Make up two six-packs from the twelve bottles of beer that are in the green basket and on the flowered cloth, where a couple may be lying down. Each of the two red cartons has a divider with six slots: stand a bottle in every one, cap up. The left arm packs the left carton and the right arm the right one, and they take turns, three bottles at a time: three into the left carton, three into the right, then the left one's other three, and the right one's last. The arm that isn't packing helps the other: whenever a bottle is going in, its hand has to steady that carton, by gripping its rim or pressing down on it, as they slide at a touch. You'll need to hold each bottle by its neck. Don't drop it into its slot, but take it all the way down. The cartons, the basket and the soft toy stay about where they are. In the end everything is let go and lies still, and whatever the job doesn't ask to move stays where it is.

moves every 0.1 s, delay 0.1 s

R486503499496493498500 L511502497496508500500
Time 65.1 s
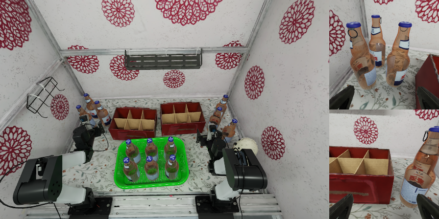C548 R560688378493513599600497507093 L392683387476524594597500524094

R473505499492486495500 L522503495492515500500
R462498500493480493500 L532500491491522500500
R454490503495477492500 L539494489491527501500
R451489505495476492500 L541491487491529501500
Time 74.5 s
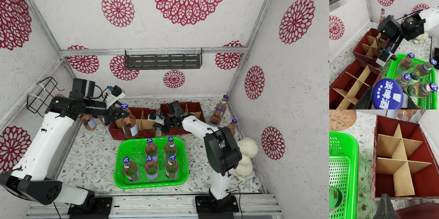C548 R483683379421558520509478597000 L461628361579553532538500407036

L504491500504503497490
L502497502
L500500503
L500501503
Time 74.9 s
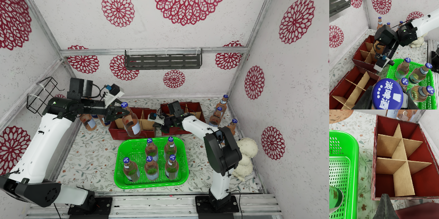C548 R483683379421558520509478597000 L462624359582548531535502406036

L499501503
L494501517501495501490
L489500532501490501490
L488502535501489501490
L486505546501486502490
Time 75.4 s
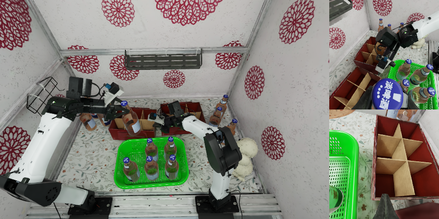C548 R483683379421558520509478597000 L462622361582547533536503407036

L485508552500483503490
L484508556499481503490
R496504501 L489507559500480503490
R491507502501500501500 L493505561501479502490
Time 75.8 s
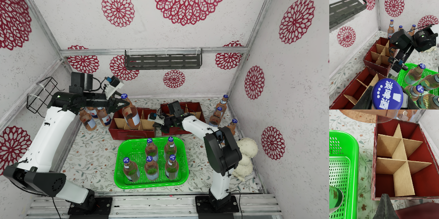C548 R483683379421558520509478597000 L460623373578547541545503411036

R488510502502500501500 L496504558502480502490
R491515501 L502503557503480502490
R497520500 L509502555503480502490
R501522499497502499500 L512501551503481501490
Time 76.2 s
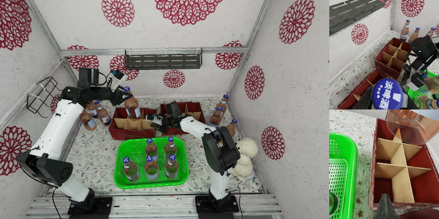C548 R479683380420556521508474596000 L461625388571548551557502418036

R503525498496502499500 L514502551503481500490
R503524497495502498500 L512503550504480500490
R503523496496501498500 L509503549504480501490
R503520497496501499500 L502499540505482501490
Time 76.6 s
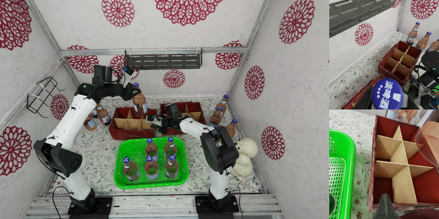C548 R479686380420556522508474596000 L469629398567549556564500423036

R503520496496501499500 L499499534505484501490
R503520495495501498500 L497499529505485501490
R503520495495501498500 L498498528505486501490
R503519495495501498500 L499498527506487501490
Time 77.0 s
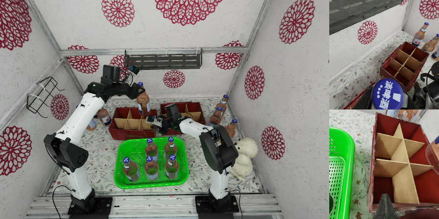C548 R479687380420556522508474596000 L473632404563551559569499428036

R503519495495501498500 L498497525506488501490
R504519494495501498500 L496496524506488501490
R504518494495501498500 L495495523506488501490
R504518494495501498500 L495494523506489501490
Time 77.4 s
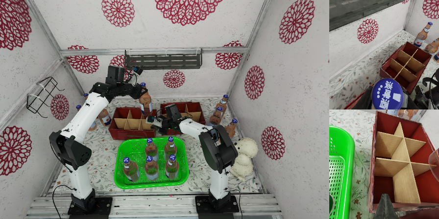C548 R479688380420556522508474596000 L475635406561552559571498429036

R503518495495501498500 L495494523507489501490
R503518495495501498500 L495494522507489501490
R503518495495501498500 L493493520507489501490
R503516494495501499500 L492492518506490501490
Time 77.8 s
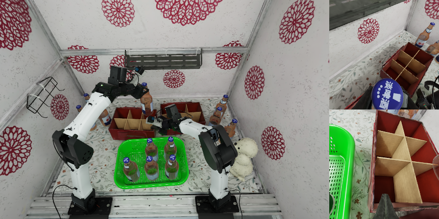C548 R479689380420556522508475596000 L477636408560552560571498430036

R503515494496501499500 L491491518507490501490
R503513495496501499500 L491491517507490502490
R503513495496500498500 L491490517507490502490
R504513495495500497500 L491490517507490502490
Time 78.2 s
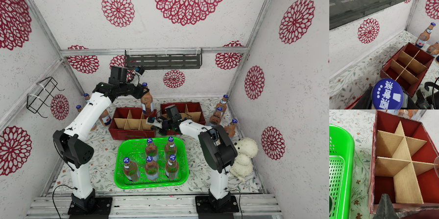C548 R479689380420555522509474596000 L477637409560553560572498431036

R504513495495500497500 L491491516506491501490
R504513495495500497500 L491492513505493501490
R504513495495500497500 L492495509504494501490
R504512495496500497500 L494497506503496501490
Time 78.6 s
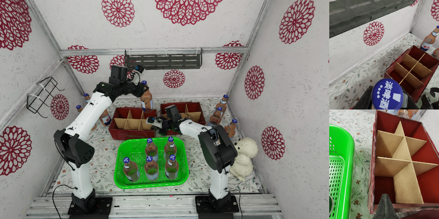C548 R479690380420555522509474596000 L476635411556550565575501434036

R503512495496500497500 L497498504502498501490
R504512495496500497500 L498499502
R504512495496500497500
R504512495496500497500
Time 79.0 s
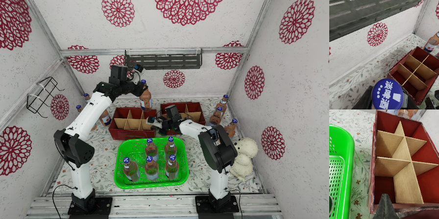C548 R479690380420555522509474596000 L475635413554550568577503437036

R504512495496500497500
R504513495495500497500 L504505499501500499490
R504512495495500497500 L507510498503500498490
R504512495496500497500 L505520498
R503512495496500497500 L502522494501500499490
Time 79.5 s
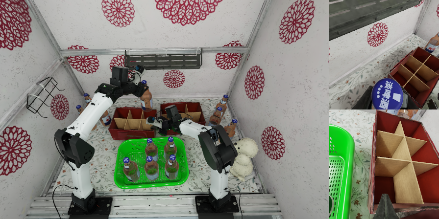C548 R479690380420555522509474596000 L476639414554550568577503437036

R503512495496500497500 L499510490
R504512495496500497500 L497494490504500497490
R503511495496500498500 L497496490503500498490
R503511495496500498500 L498499491
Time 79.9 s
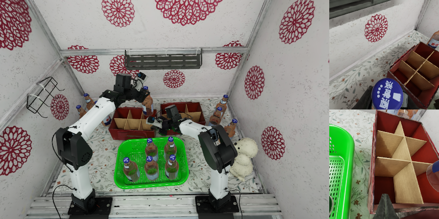C548 R479690380420555522509474596000 L476647414554550568577503437036

R503511495496500498500 L498502491500500499490
R503511495496500497500 L498505491
R503511495496500497500 L498508491
R503511495496500497500 L497511490497500501490
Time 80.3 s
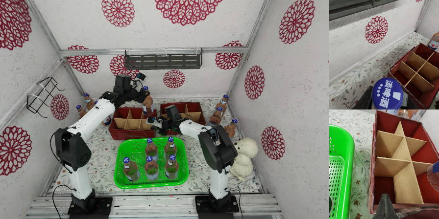C548 R479690380419555522509474596000 L476647414554548569577503437036

R503511495496500497500 L497514490496500502490
R503511495496500497500 L497515490496500502490
R503511495496500497500 L497515490496500502490
R503511495496500497500 L497515490495500502490
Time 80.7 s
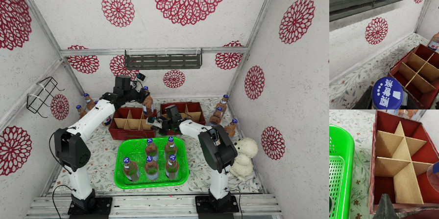C548 R479690380419555522509474596000 L476647414555546570577503437036

R503511495496500497500 L497515490495500502490
R503511495496500497500 L497515490495500502490
R503511495496500497500 L497515490495500502490
R503511495496500497500 L497514491494500502490
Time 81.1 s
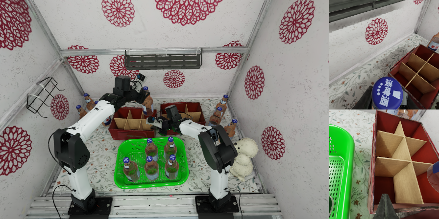C548 R479690380419555522509474596000 L476647414555545570577504437036

R503511495496500497500 L498514492494500503490
R503511495496500497500 L498514492494500503490
R503511495496500497500 L498514493494500503490
R503511495496500497500 L497513493494500502490
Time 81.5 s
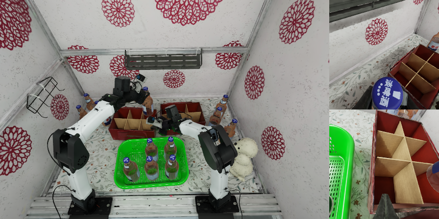C548 R479690380419555522509474596000 L476647413555545570577504437036

R503511496496500497500 L498513495494500502490
R503511495496500497500 L499512495494500502490
R503511495496500497500 L499512497495500501490
R503511495496500497500 L500512498495500501490
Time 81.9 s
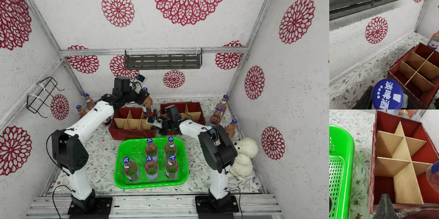C548 R479690380419555522509474596000 L475647412554546570577504437036

R503511495496500497500 L500511498496500501490
R503511495496500497500 L500511499496500501490
R503511495496500497500 L500496498495500501490
R503511495496500497500 L500482497495500501490
R503511495496500497500 L501475499496501499490
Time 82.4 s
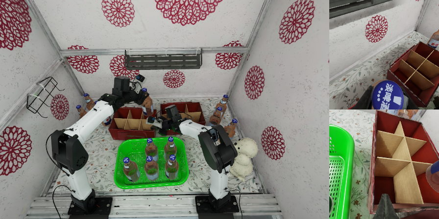C548 R479690380419555522509474596000 L475647411553550568578503437036

R503511495496500497500 L505468505501501495490
R503511495496500497500 L508455513510501492490
R504511496496501497500 L508442516515501490490
R504511496496501497500 L508442515517502490490
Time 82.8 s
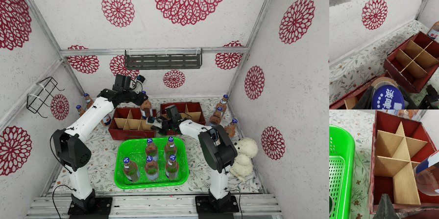C548 R479690380419555522509475596000 L474650408550561561579497438036

R504511496496501497500 L508444515517502490490
R504511496496501497500 L509447515518502490490
R504511496496501497500 L510448515518502491490
R504511496496501497500 L510448516518502491490
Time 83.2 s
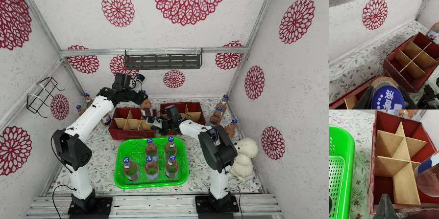C548 R479690380419555522509474596000 L473649408550561561579496439036

R504511496496501497500 L509448516518502491490
R504511496496501497500 L509451516518502491490
R504511495496501497500 L508456516518502492490
R504511495496501497500 L507464515516502493490
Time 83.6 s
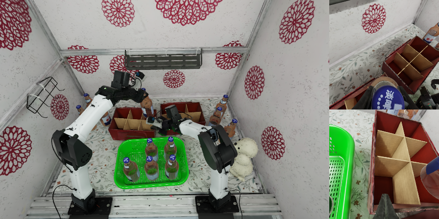C548 R479690380419555522509474596000 L475644408553559562578495438036

R504511496496501497500 L506470514515501495490
R504511495496501497500 L506476514515500495490
R504511495496501497500 L505481515515500495490
R504511495496501497500 L504489513513500496490
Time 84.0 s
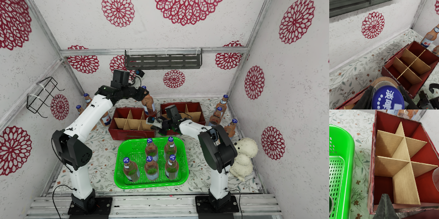C548 R479690380419555522509474596000 L476641409555554564577496437036

R504511496496501497500 L502497509510500497490
R504511496496501497500 L501499504507500498490
R504511496496501497500 L500495502507500498490
R504511496496501497500 L500489502508500498490
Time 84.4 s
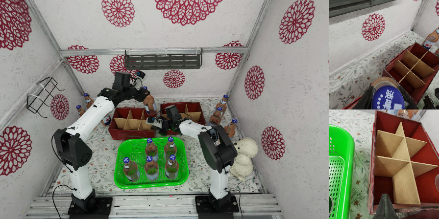C548 R479690380419555522509474596000 L477645411556552565577497436036

R504511496496501497500 L500487502508500498490
R504511496496501497500 L499487501508500498490
R504511496496501497500 L499486501508500498490
R504511495496501497500 L499486501508500498490
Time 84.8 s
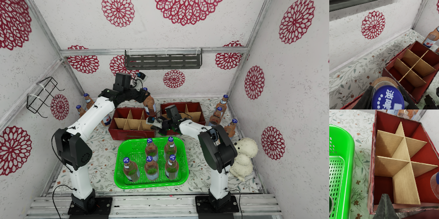C548 R479690380419555522509474596000 L477646411555553564577496437036

R504511496496501497500 L499484501508500498490
R504511496496501497500 L499483501509500497490
R504511495496501497500 L499483501509500497490
R504511496496501497500 L499483501509500498490
R504511496496501497500 L499483500507500498490
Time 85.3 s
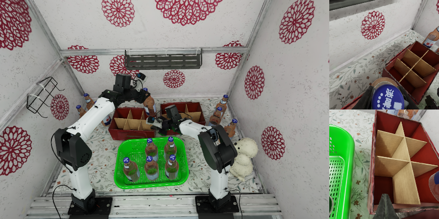C548 R479690380419555522509474596000 L477647411556552565577497436036

R504511496496501497500 L499484501507500498490
R504511495496501497500 L499484501506499499490
R504511495496501497500 L499486501505499499490
R504511496496501497500 L499487502504499499490
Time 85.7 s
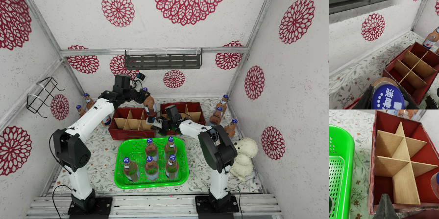C548 R479690380419555522509474596000 L477646411556550566577498436036

R504511496496501497500 L500490503504499499490
R504511496496501497500 L500493504503499499490
R504511496496501497500 L500494504503499499490
R504511496496501497500 L500494504
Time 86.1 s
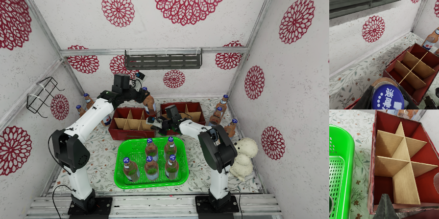C548 R479690380419555522509474596000 L476644411556549566577498436036

R504511496496501497500 L501494503
R504511496496501497500 L501494503
R504511495496501497500 L501494503
R504511495496501497500 L501494503
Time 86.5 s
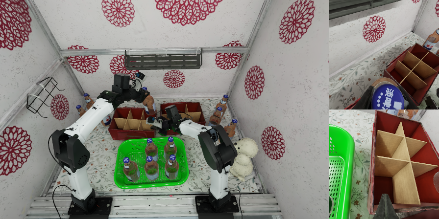C548 R479690380419555522509474596000 L476644411556549567577499437036

R504511496496501497500 L502494503
R504511496496501497500 L498498500497498502490
R504511496496501497500 L494503497491495506490
R504511496496501497500 L493501497489493507490
R504511496496501497500 L494504499487493508490
R504511495496501497500 L501509507488494507490
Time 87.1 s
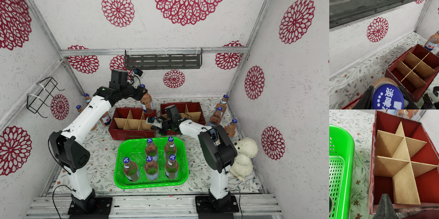C548 R479690380419555522509474596000 L473637409552551569580500440036

R504511495496501497500 L508517512488495506490
R504511496496501497500 L509533512488497505490
R504511496496501497500 L506544509489497505490
R504511495496501497500 L503550506488498505490
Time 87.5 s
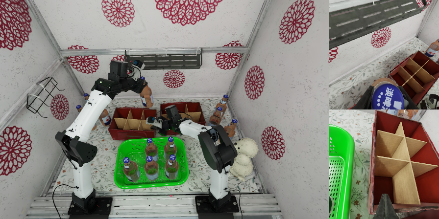C548 R479690380419555522509474596000 L475628411549550571582502442036

R504511496496501497500 L502551506489498505490
R504511496496501497500 L501540506491498503490
R504511496496501497500 L501532505493498502490
R504511496496501497500 L501524504495499502490
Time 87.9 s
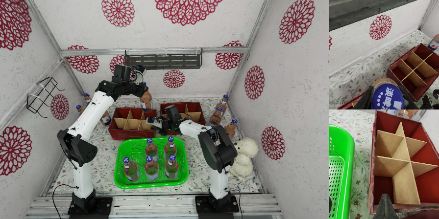C548 R479690380419555522509474596000 L475637411547557568582500443036

R504511496496501497500 L501521504496499501490
R504511496496501497500 L501520504496499501490
R504511496496501497500 L501519503496499501490
R504511495496501497500 L501515503497499501490
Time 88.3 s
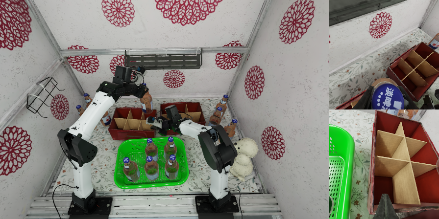C548 R479690380419555522509474596000 L475639411546558567582500443036

R504511496496501497500 L501515503497499501490
R504511496496501497500 L501515503497499501490
R504511496496501497500 L501514502497499501490
R504511496496501497500 L501511502497499501490
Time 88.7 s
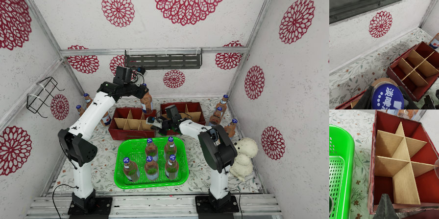C548 R479690380419555522509474596000 L475640412546558567582500443036

R504511496496501497500 L501507502
R504511496496501497500 L501505501
R504511495496501497500 L501505501
R504511496496501497500 L503506501
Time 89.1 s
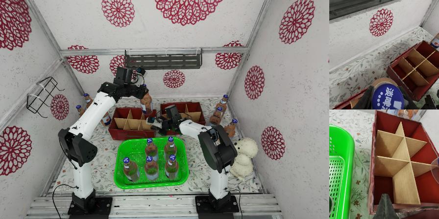C548 R479690380419555522509474596000 L475641412545559567583500444036

R504511496496501497500 L504507502500500500490
R504511496496501497500 L505508502
R504511496496501497500 L506509502
R504511496496501497500 L504511501
R504511496496501497500 L502511502
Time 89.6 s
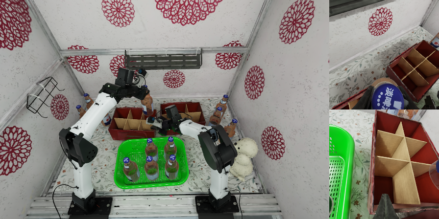C548 R479690380419555522509474596000 L476643412545559566583499444036

R504511495496501497500 L501513502
R504511496496501497500 L499510500
R504511496496501497500 L499505499
R504511495496501497500 L498499498504500498490
